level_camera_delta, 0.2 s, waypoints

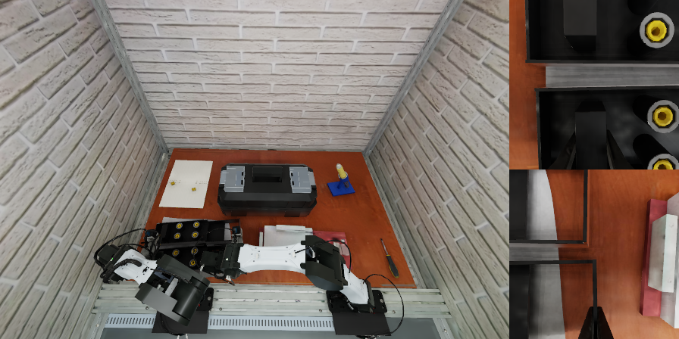R -47 844 258, 6 89 46, 99 -10 6, 3. L -357 850 240, 7 92 38, 99 -10 6, 23. Camera 895, 1 78 63, 100 -1 0

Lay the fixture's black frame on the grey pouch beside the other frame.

R499511499503502500497 L499506505504503501477
